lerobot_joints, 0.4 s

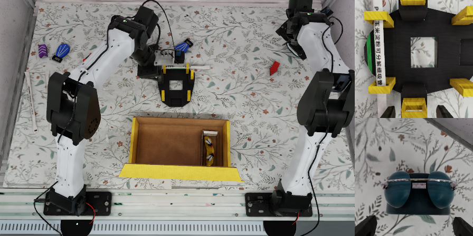R joints -4 132 112 -47 24 46, 532 -407 80, 35 -44 -83, -81 -59 -2, 87. L joints -23 132 113 -64 19 66, 415 67 68, 0 -34 -94, -100 1 0, 41. Camera -6 11 867, 31 -1 -95, 1 -100 1
{"right_j1.pos": -3.7, "right_j2.pos": 132.0, "right_j3.pos": 111.9, "right_j4.pos": -46.6, "right_j5.pos": 24.4, "right_j6.pos": 45.5, "right_grip.pos": 96, "left_j1.pos": -23.3, "left_j2.pos": 131.6, "left_j3.pos": 112.6, "left_j4.pos": -63.8, "left_j5.pos": 18.7, "left_j6.pos": 65.6, "left_grip.pos": 45}

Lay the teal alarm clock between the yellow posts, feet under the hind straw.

{"right_j1.pos": -3.7, "right_j2.pos": 132.2, "right_j3.pos": 111.0, "right_j4.pos": -47.0, "right_j5.pos": 24.3, "right_j6.pos": 44.9, "right_grip.pos": 96, "left_j1.pos": -23.4, "left_j2.pos": 131.7, "left_j3.pos": 112.6, "left_j4.pos": -63.7, "left_j5.pos": 18.6, "left_j6.pos": 65.6, "left_grip.pos": 45}
